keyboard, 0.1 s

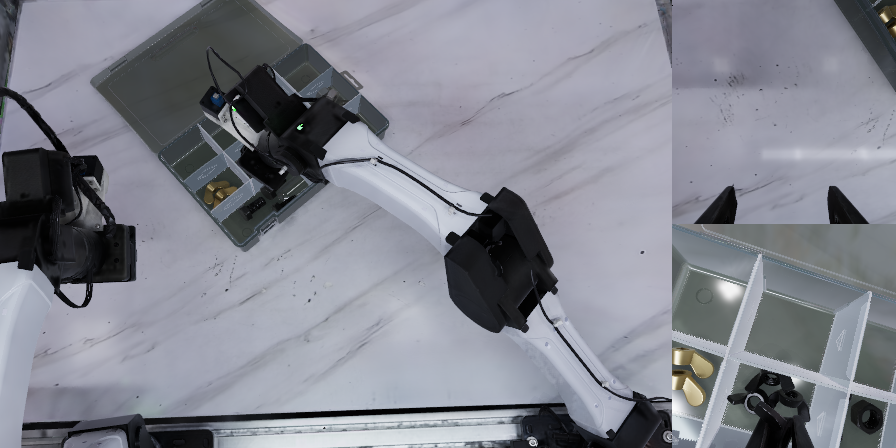R -113 841 405, -37 86 34, 53 -11 84, 15. L -295 773 225, -2 97 25, 100 1 4, 59. Camera 901, 0 94 33, 100 0 0

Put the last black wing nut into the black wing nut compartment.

R> a1 f2 s1 x15
